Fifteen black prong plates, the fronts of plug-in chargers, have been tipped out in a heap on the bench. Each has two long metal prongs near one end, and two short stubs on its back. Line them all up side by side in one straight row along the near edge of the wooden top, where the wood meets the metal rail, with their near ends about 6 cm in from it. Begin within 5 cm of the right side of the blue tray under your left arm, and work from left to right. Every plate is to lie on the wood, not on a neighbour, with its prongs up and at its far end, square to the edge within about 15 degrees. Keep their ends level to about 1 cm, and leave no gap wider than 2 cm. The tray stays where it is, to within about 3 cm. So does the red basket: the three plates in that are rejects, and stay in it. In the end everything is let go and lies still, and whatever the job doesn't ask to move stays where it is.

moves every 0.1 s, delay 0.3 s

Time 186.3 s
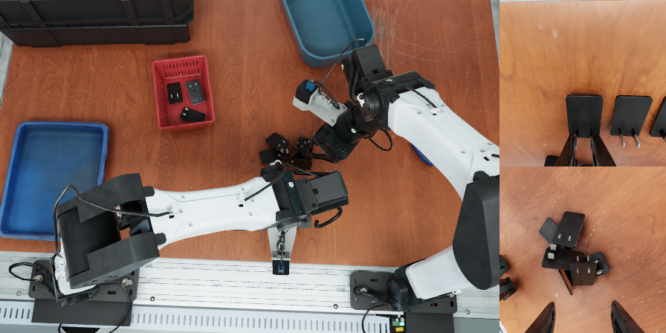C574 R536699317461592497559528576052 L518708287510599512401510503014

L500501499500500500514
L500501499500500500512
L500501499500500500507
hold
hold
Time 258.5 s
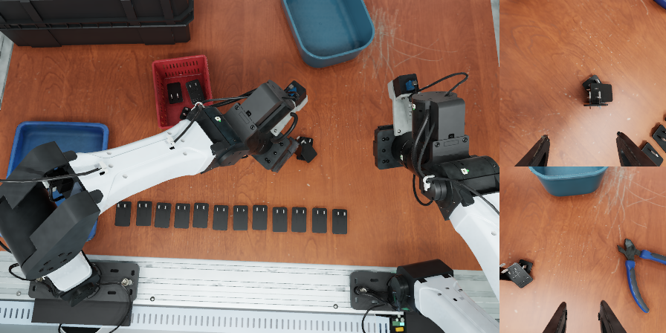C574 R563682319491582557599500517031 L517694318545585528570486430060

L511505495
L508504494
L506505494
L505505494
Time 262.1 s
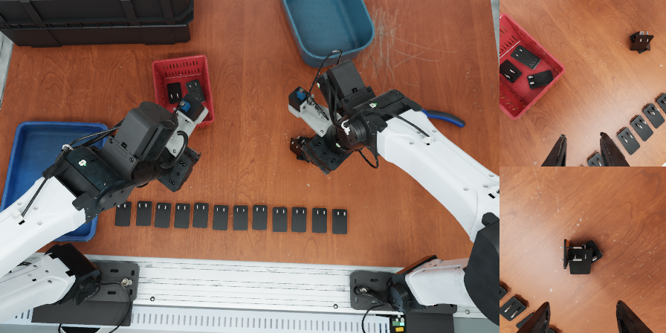C574 R537696315483598512569503572062 L476682308538582543579496439030

L484505497501499503500
L483506496501499504500
L482505496501499504500
L484505496502499503500
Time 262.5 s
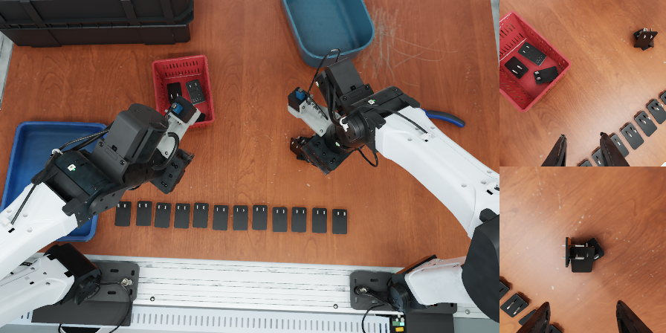C574 R537696314483598510569504572062 L472681307537582544580497440030

L487506496501500503500
L489507497
L491507497
L492506498
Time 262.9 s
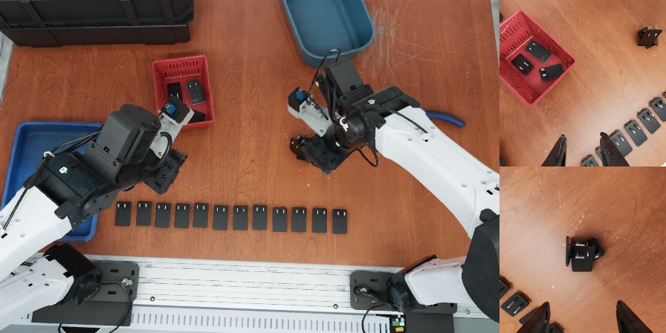C574 R537696314484598510569504572062 L470681307536582545580498441030

L492506498
L492506498
L493505499
L496503499
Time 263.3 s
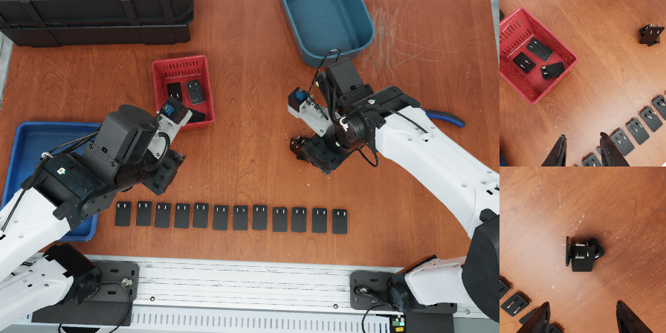C574 R537696314484598510569504572062 L469681307535582545580499440030

hold
hold
hold
hold
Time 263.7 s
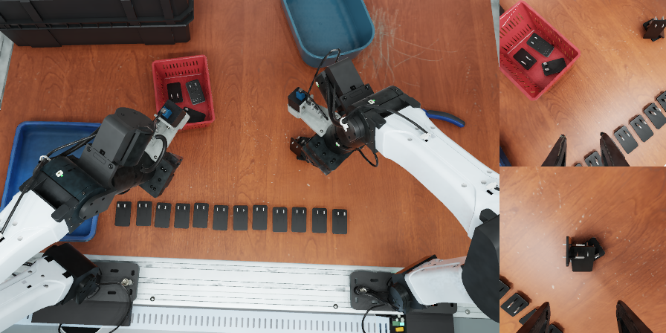C574 R537696314484598510569504572062 L468683306534582545580500440030

R508496502504506501494 L514503503500501499532
R517492504508512501494 L529506506498502498532
R520491504509514501489 L533506508498502498517
R527488503510517501489 L541503510498502496500
R531489505511519501489 L546494516500501494500
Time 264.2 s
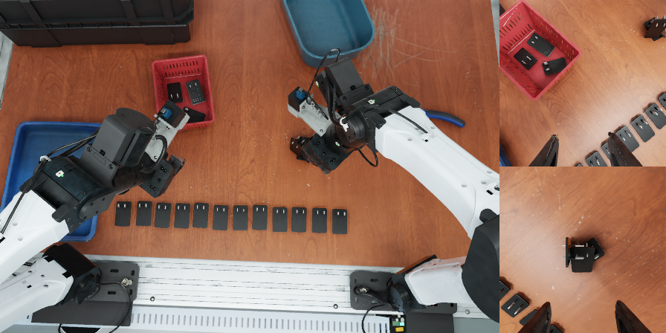C574 R537696315483598511570504571058 L468684306534583545580500440053

R526494503509516500489 L540489516502500493500
R527494503510516501489 L540492516501500493500
R527493504511517502491 L541495514500500493500
R530491504511519503495 L547497514499501494500
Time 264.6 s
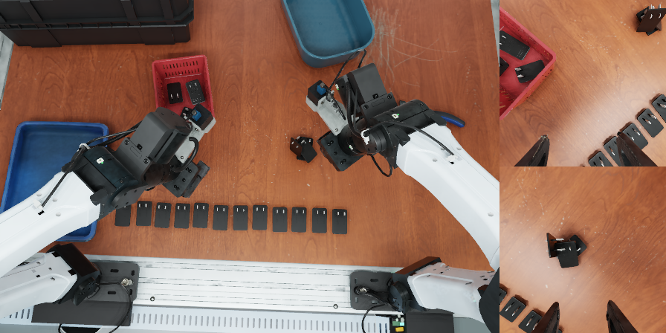C574 R543692315482596523580500560042 L478689307534586538577498436061

R531489506512520503500 L549498514499502493500
R528489506512518504500 L546497513499502493500
R527492505512517504500 L545497512499502493500
R526493504511516504500 L543497510498502493500
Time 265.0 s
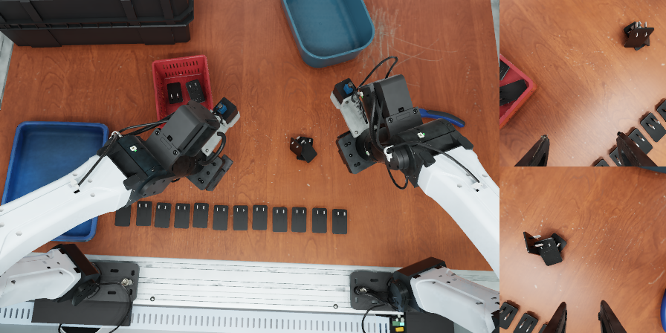C574 R550688316484592535588498547031 L488691309536586535576495435061

R524493505511516504500 L543497508498502493500
R523493506510514504500 L541498507498502493500
R522493505510514504500 L540499506497502494500
R516496504507510502500 L538499505497502494500
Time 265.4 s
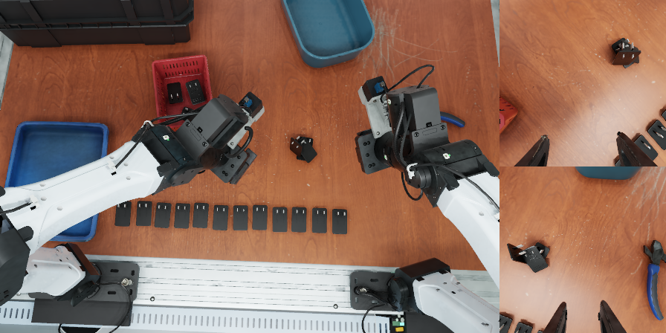C574 R556685317485587547595499532031 L498693313538586534574493433061

R510499503505506501500 L536499505497502494500
R507502503503504500500 L534499504497503494500
R507504502502503499500 L533500503497503495500
R506504501502503499500 L527499502498502495500
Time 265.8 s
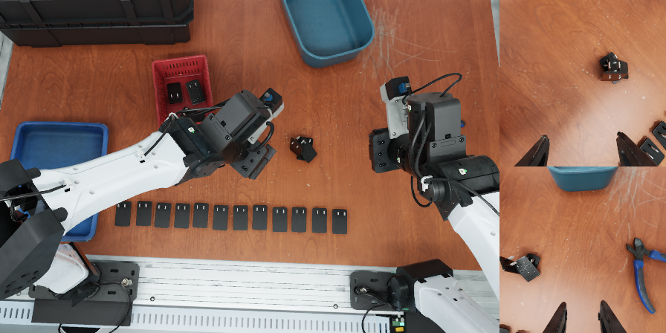C574 R561682317487583555598501522031 L507694315541586531573490432061

R506504500502503499500 L525498501498502496500
R505503500502503499500 L524498500498502496500
R504500501 L524498501498502496500
R503498502 L520499499497501496500
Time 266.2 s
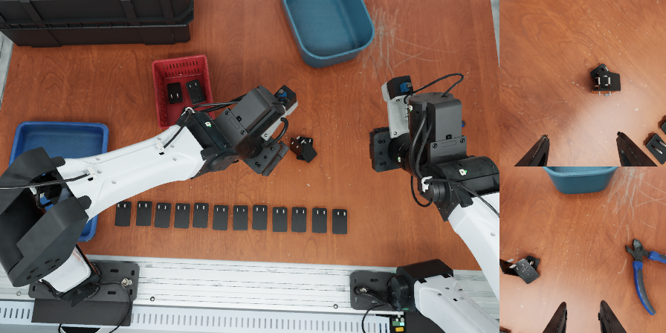C574 R561682318487582555598501521031 L513695316542586529572488431061

R502499502 L519500499497501497500
R501500500 L520500499497501497500
L522500499498502497500
L520500498497502497500
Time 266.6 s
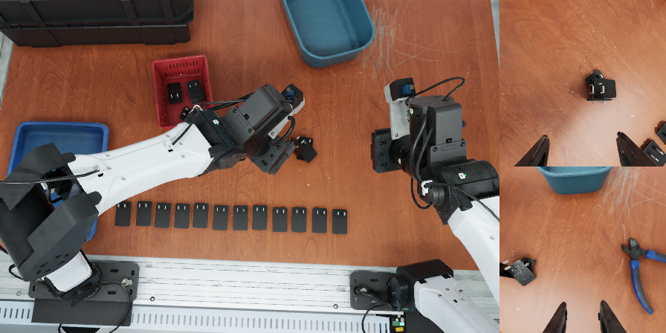C574 R562683318489581557598500518031 L516696317544585528571487431061

L516500497497501497500
L514499497498501497500
L512499497498501497500
L512499497498501498500
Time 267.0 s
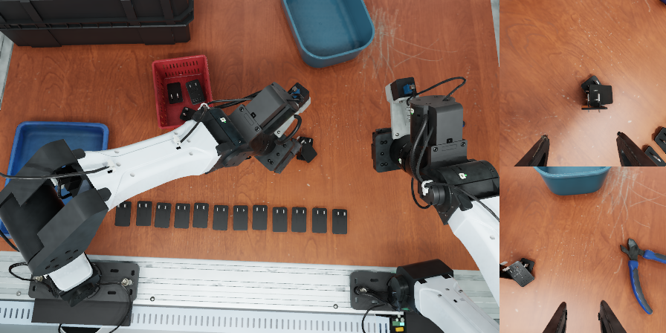C574 R563683318489581558598500518031 L519696318544585528570486430061

L512499497498501498500
L512499497498501498500
L509500497498501498500
L505501498
L502500499
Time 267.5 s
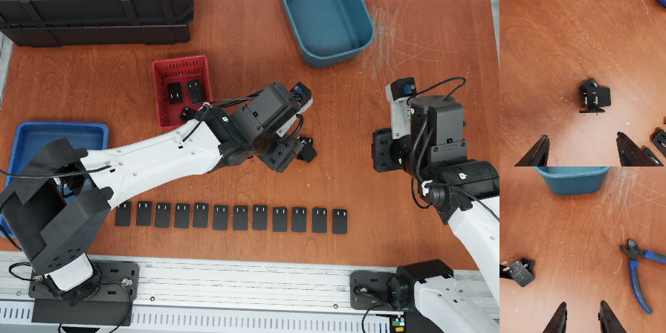C574 R563683318489581558598500518031 L520696318545585527570485430061

hold
hold
hold
hold
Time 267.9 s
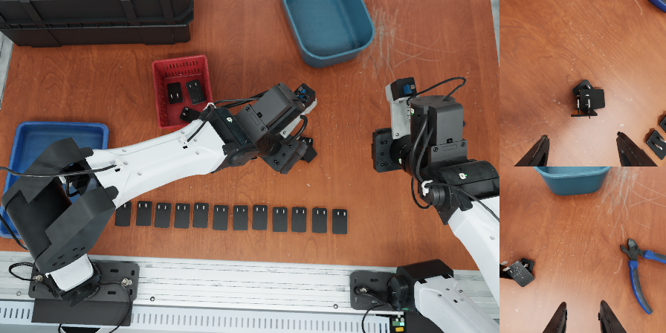C574 R563683318489581558598500518031 L522696317546585526569483430061

hold
L503508502
L508515504
L510518506
L511517506
L511511507
L511506507502500498500
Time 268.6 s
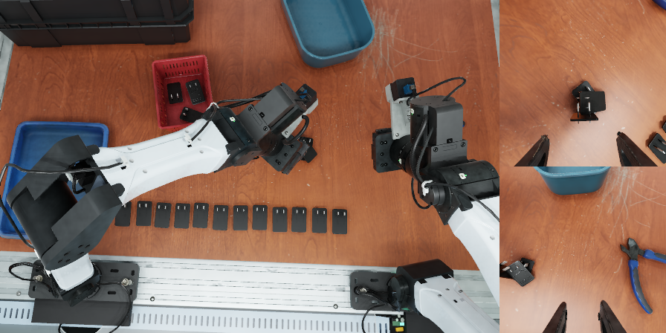C574 R563683318489581557598500518031 L523699317546585525570483430061

L509503507502500497500
L507503505502499498500
L505502503
L503501503
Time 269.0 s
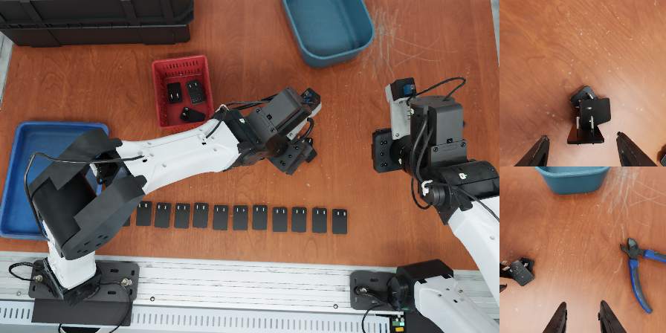C574 R563683318489581557598500518031 L525704318545586524569483430061

L502500503
L502499503
L501499503
L501499503
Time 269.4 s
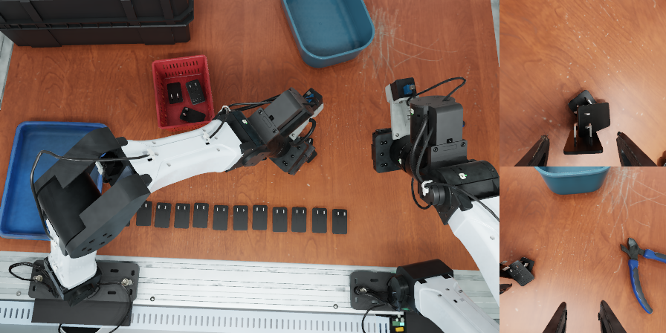C574 R563683318489581557598500518031 L526704319546585524569483430061

L501500503501500499494
L501500502501500500494
L500500501501500500489
L499501501501500500489
L499500500500500500489
L499501500500500500489
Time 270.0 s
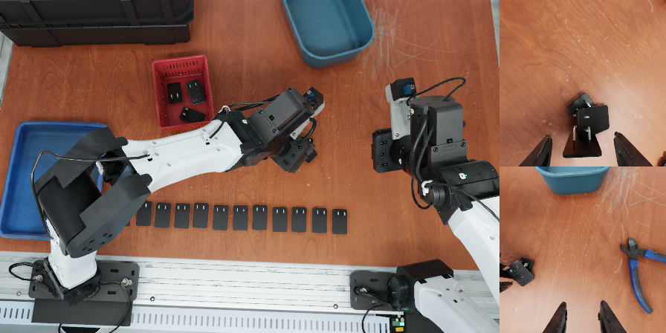C574 R563683318489581557598500518031 L527704319547585525569482430054

L498501499500500501489
L498501499500500501489
L498501499500500501489
L498501499500500501489
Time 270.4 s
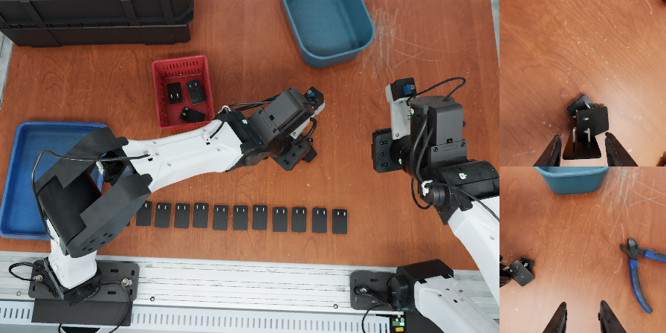C574 R563683318489581557598500518031 L527704319547584525569482430037

L498501499500500501489
L498501499500500501494
L498501499500500501494
L498495499500500501494
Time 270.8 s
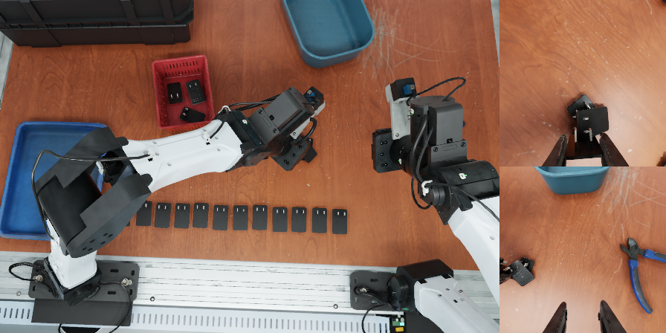C574 R563683318489581557598500518031 L527704319547584525569482430029

L498490499500500501504
L498476499
L498462499
L500450500
L502441501501500497500
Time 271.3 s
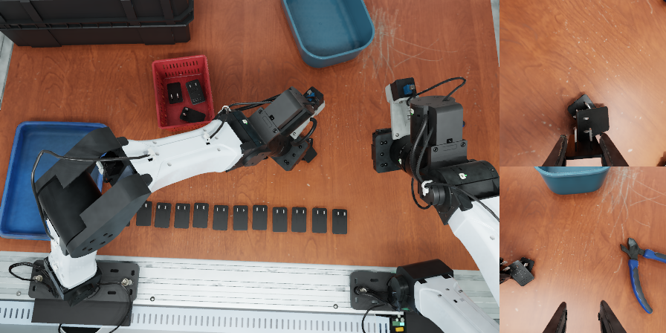C574 R563683318489581557598500518031 L527704319546585525569483430029

L501453500501500497500
L499471498
L497486496
L497491497
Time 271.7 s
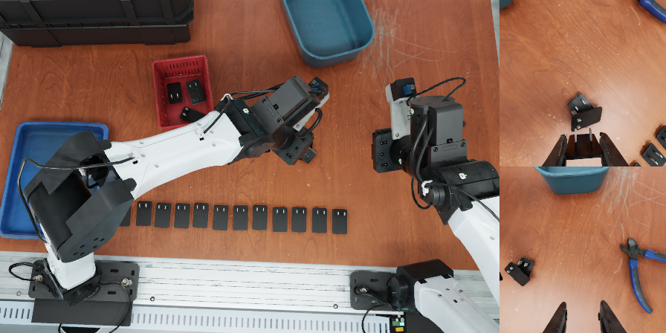C574 R563683318489581557598500518031 L527694320546585525570483430029

L500489498
L501488499
L502488500
L502488501501501497500
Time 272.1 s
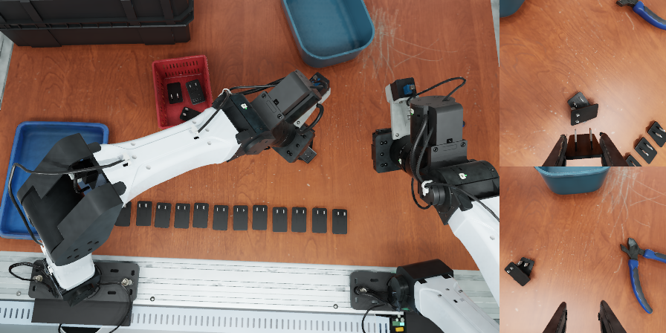C574 R563683318489581557598500518031 L526691319545586525570483430029

L503489501502500497500
L502493501
L502498501
L501501501
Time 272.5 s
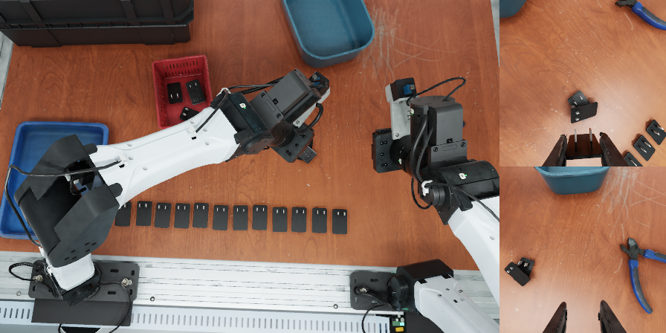C574 R563683318489581557598500518031 L526689319545586525570483430029

L502501501
L502501501
L501501501
hold
L501502500
L500502500
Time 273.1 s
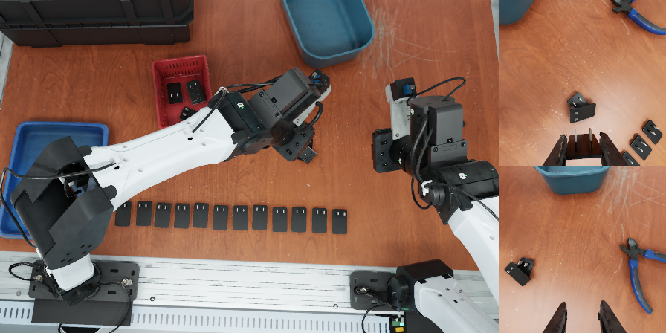C574 R563683318489581557598500518031 L526688319547585526570483430029

L500503499
L499503499
L499503499
L499503499
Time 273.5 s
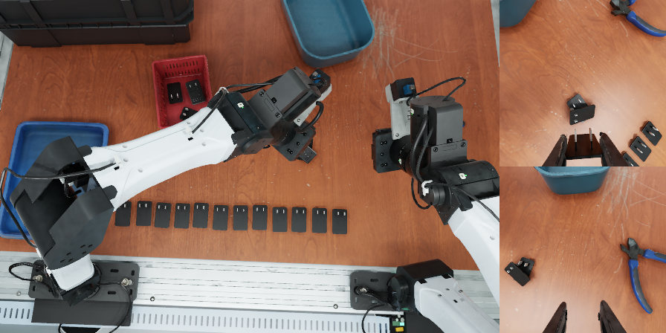C574 R563683318489581557598500518031 L527687319547584526569483430029

L499503499
R491498499495500507500 L498503499500507498500
R483496497491500514500 L497502499500514494500
R476494496487501520500 L496503497501519491500
R472489497486502523500 L495500496502522488500
R469487497485502524500 L497493496504524485500
R468488495484502524500 L501488495506525483500
R468489494482503524500 L503487494507526481500
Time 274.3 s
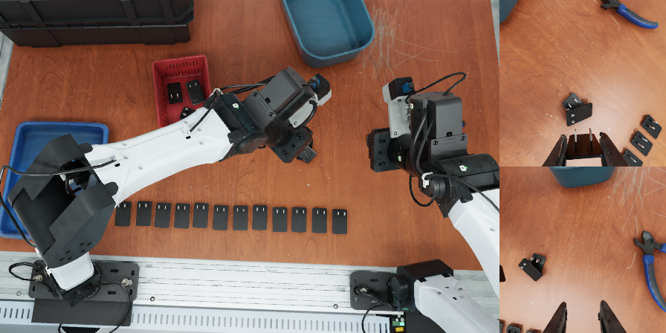C574 R559683317481584550598512517031 L526690318553582520561479424029

R469489493481503524500 L503488493508526481500
R469488493480503523500 L502489492508525481500
R469487493479502523500 L501489491509525480500
R468487492478501522500 L501488491509524479500
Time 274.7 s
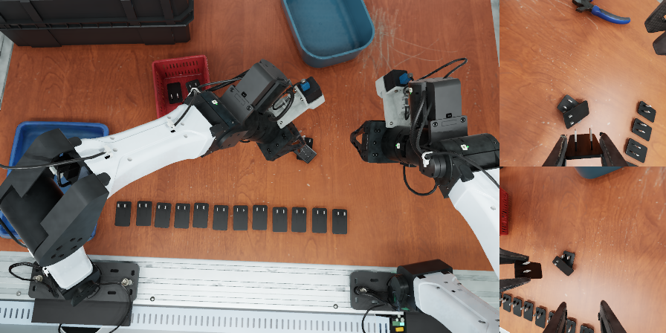C574 R551681316463585538593535511031 L525690318567574510541474413029

R468487492478501521500 L500489492509524479500
R469488491478501520500 L500490492510523478500
R470488492478501519500 L500493491510522479500
R477489494484500514500 L499500491506517484500
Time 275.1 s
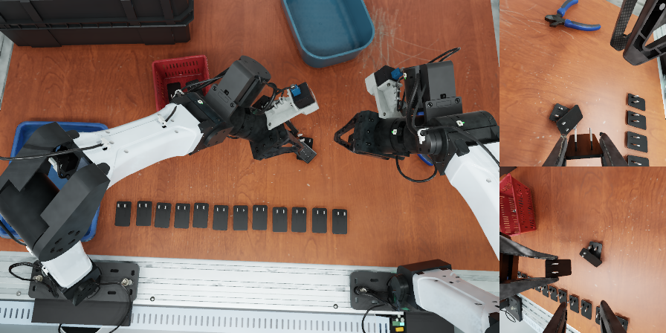C574 R543679315447582523584554500031 L525689316579561499518474405029

R478491494485500513500 L498503491505516485500
R480492494487499511500 L497503492505515486500
R481493496487499510500 L496503492505514487500
R483496497491499508500 L495504493505513487500
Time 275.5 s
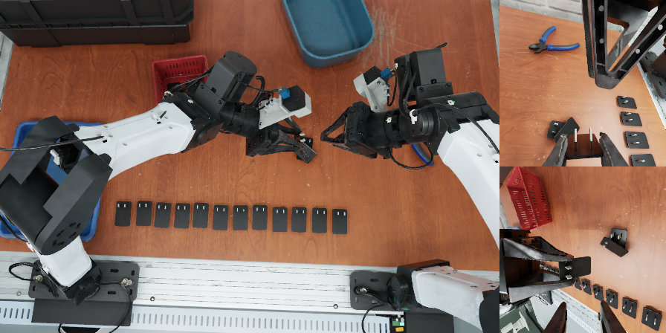C574 R536678313436576510575565487031 L525686315588547489498481402029

R485497498494499506500 L495504492504512487500
R486498499497499504500 L494505493504512488500
R488501500498499504500 L494505493503511489500
R490501501498499503500 L494504493505512486500
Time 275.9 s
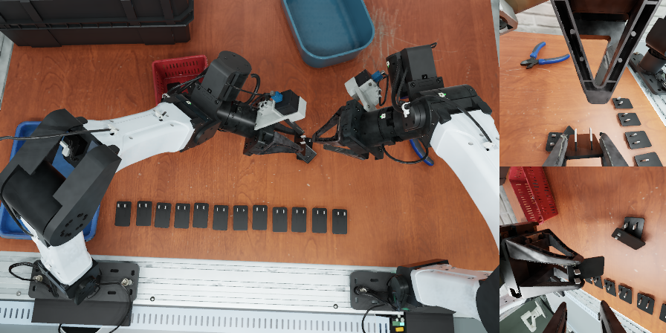C574 R532678312431572503570568480031 L526686314591536482486488402029

R493502500498499503500 L493504492506513483500
R494503499497499502500 L493505493504511486500
R495502498497499502500 L493504494502508491500
R495503497497499502500 L494501496501505494500
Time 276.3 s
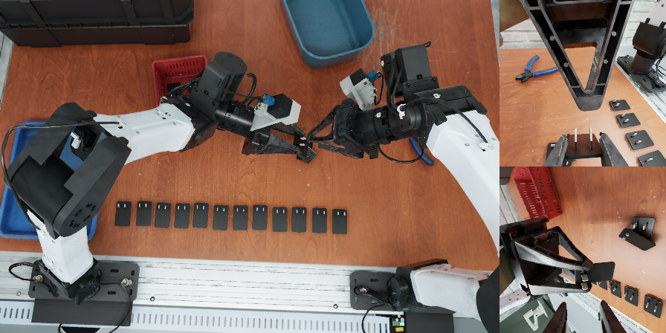C574 R530677313430571504569569481031 L525685313593526475476495403029

R495503497497499502500 L494502496500503497500
R496502497497499502500 L493505497498502499500
R498501498 L493507497497502500500
L494507498497502500500
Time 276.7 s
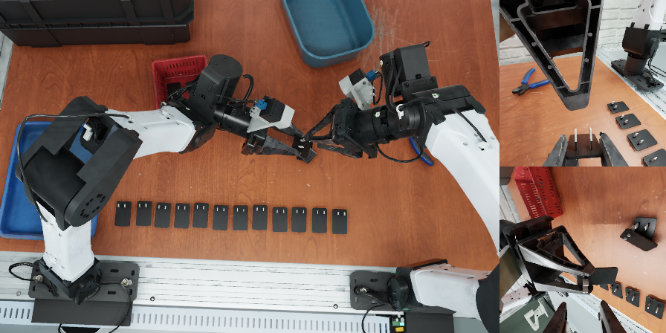C574 R530678313429571503569570480031 L525685313594519471470502405029

L496506499
L498505498
L499503499
L500500500
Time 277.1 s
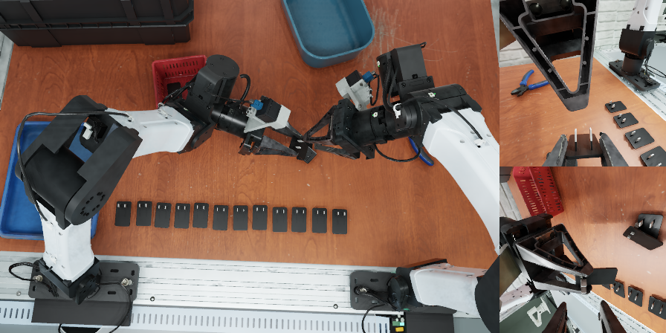C574 R529678312428570501568570479031 L524686312594517469469501405029

hold
hold
R497505499
R494509498
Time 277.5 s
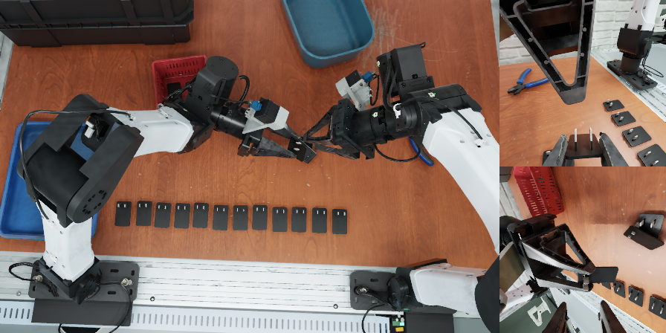C574 R529678312428569501568571479031 L524686312593517468468500405029

R492512498
R491511500
R494506503
R496503505
R499502505
R499502504
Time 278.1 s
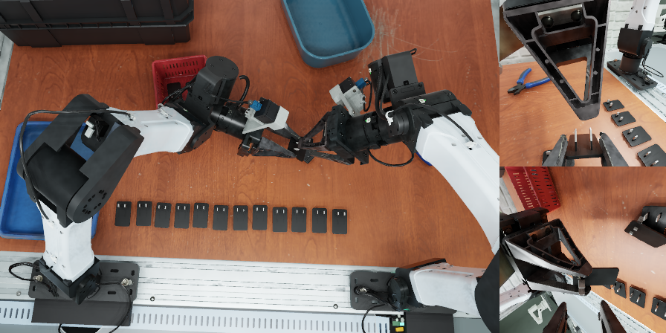C574 R527681310428569499568570478031 L524686312593517468468500405028

R500502503
R500502503
R498504503
R496506502
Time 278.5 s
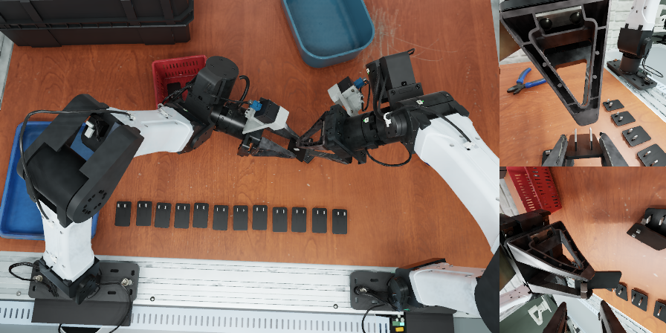C574 R526681311428569500567571479031 L523687312593517468468499405028

R496507501
R496507502
R496506503
R496506503
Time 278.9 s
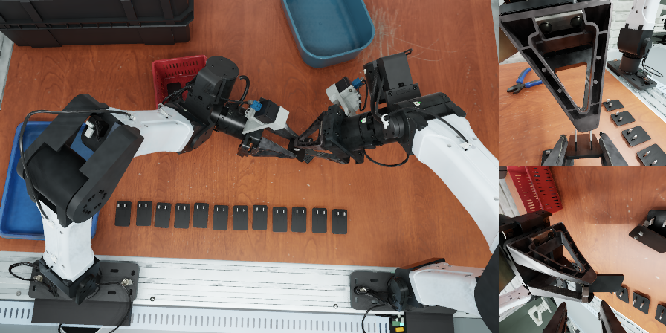C574 R525682311427569500567571479031 L523687312593517468468499405028

R497505503
R499504503
R500502503
R501502502
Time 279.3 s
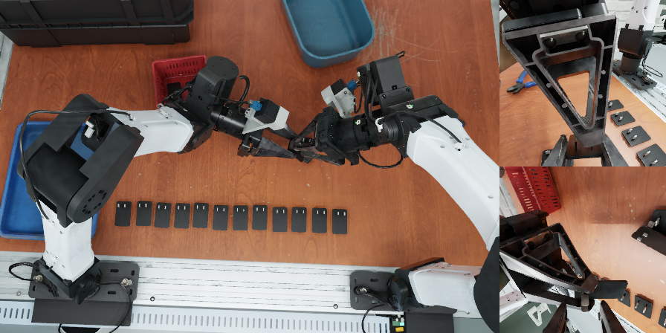C574 R523684311427569500567571479031 L523687312593517468468499405028

R501502502
R501502501501500499494
R500501501501500499494
R500500500501500499489
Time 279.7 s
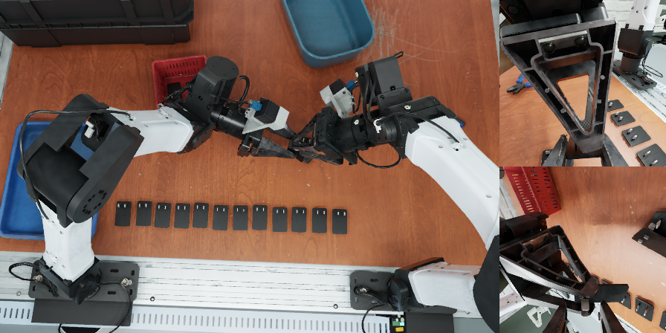C574 R523684311428569501567571479031 L523687312593517468468499405028

R500500500500500500489
R500500500500500500489
R500500500500500500491
R500499500500500500493
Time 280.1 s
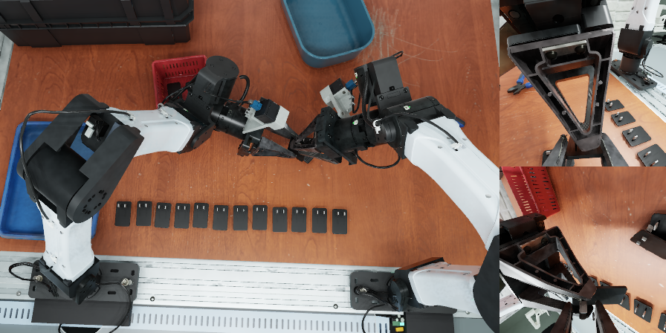C574 R523685312428570501568570479019 L524687312593517468468500405028

R500499500500500500495
R500499500500500500495
hold
hold
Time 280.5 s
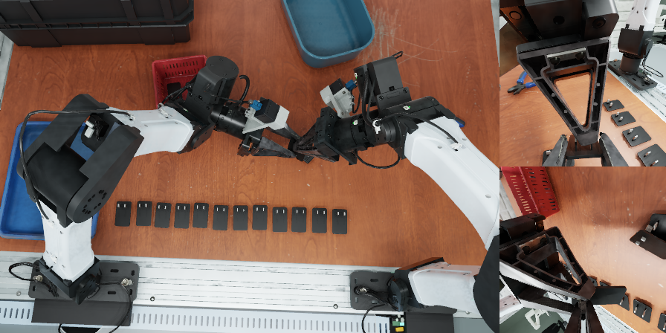C574 R523685312429570501568570479005 L524686312593517468468500405028

hold
R500499500500500500504
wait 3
L500500500500500500515
L500501500500500500515
L500501500500500500510
hold
hold
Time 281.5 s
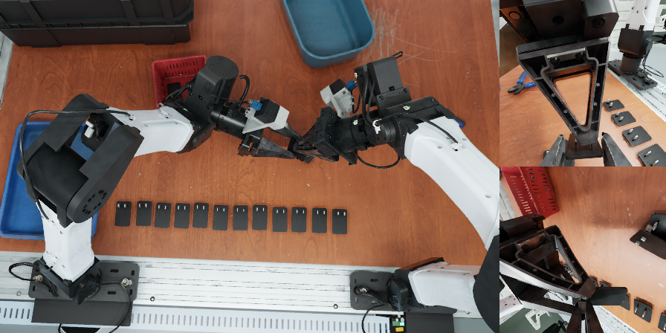C574 R523685312429570501568570479005 L524686312593517468468500405037

hold
L495499501
L489498503
R502498501 L475496507
R503497501 L464492509
R504496502 L468489504
R512492499497504499500 L476487500500502502500
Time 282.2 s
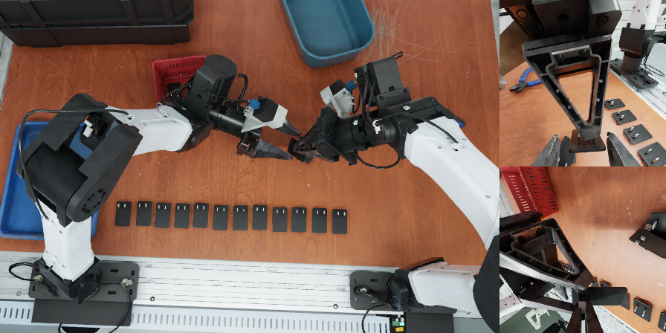C574 R523685311429570501568570479005 L522687313594518469469500405042

R521488497495508497500 L485487495499503504500
R526490493492513494500 L495491492497500511530
R526493489489516492500 L503496489495497516530
R524500486487519490500 L507501490493493521515
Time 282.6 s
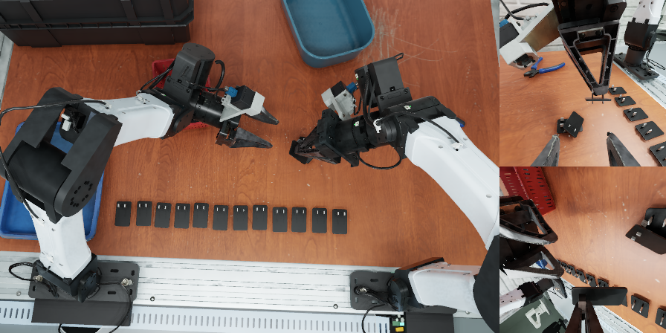C574 R525685310430571500569568476005 L513688319594521473473497404042

R525507483484521489500 L509504492493491524500
R526512481483523489500 L510505493492489525500
R527515479483524489500 L508505495492487525500
R527515479484525489500 L507505496492485525500
